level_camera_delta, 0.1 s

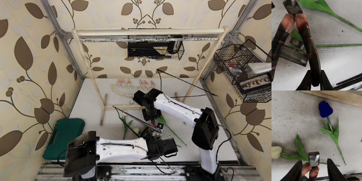R 102 685 344, 17 98 12, 97 -19 17, 45. L 103 708 202, 17 87 46, 93 1 -37, 16. Camera 802, 0 77 64, 100 0 0

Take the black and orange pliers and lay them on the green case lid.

R500472505498500498500 L486492506503499498484
